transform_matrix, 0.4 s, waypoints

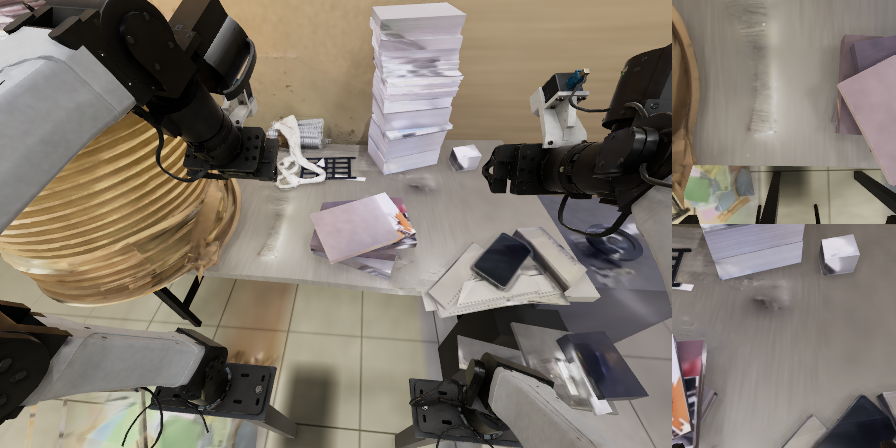R 290 -268 285, 80 6 -60, 7 -100 -1, 84. L 259 164 286, 47 0 -88, -3 -100 -1, 82. Camera -84 -20 552, 67 8 -74, 8 -100 -4
right matrix: 0.597 0.072 0.799 0.290 0.036 -0.997 0.063 -0.268 0.802 -0.008 -0.598 0.285; gripper: 0.084
left matrix: 0.884 -0.027 0.466 0.259 -0.030 -1.000 0.000 0.164 0.466 -0.015 -0.885 0.286; gripper: 0.082

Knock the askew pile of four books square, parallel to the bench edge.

right matrix: 0.581 0.416 0.700 0.333 0.297 -0.908 0.294 -0.234 0.758 0.037 -0.651 0.264; gripper: 0.066
left matrix: 0.826 -0.070 0.560 0.251 -0.056 -0.998 -0.043 0.131 0.561 0.004 -0.828 0.251; gripper: 0.059
